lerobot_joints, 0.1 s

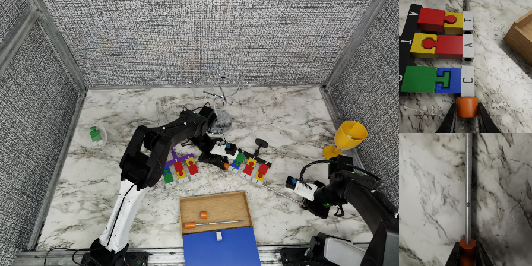R joints -16 68 29 -48 -14 -76, 170 -314 23, 13 21 -97, 86 -51 0, 17. L joints -33 139 106 -54 46 86, 328 -51 22, -36 -62 -70, -86 50 0, 23. Camera -92 49 844, 57 -1 -82, -2 -100 0
{"right_j1.pos": -16.3, "right_j2.pos": 67.7, "right_j3.pos": 29.4, "right_j4.pos": -47.7, "right_j5.pos": -14.1, "right_j6.pos": -75.6, "right_grip.pos": 19, "left_j1.pos": -32.5, "left_j2.pos": 139.0, "left_j3.pos": 106.5, "left_j4.pos": -54.0, "left_j5.pos": 45.8, "left_j6.pos": 85.8, "left_grip.pos": 25}

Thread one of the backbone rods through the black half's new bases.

{"right_j1.pos": -10.6, "right_j2.pos": 67.6, "right_j3.pos": 29.2, "right_j4.pos": -45.5, "right_j5.pos": -14.0, "right_j6.pos": -68.4, "right_grip.pos": 0, "left_j1.pos": -32.5, "left_j2.pos": 139.0, "left_j3.pos": 106.5, "left_j4.pos": -54.0, "left_j5.pos": 45.8, "left_j6.pos": 85.8, "left_grip.pos": 0}
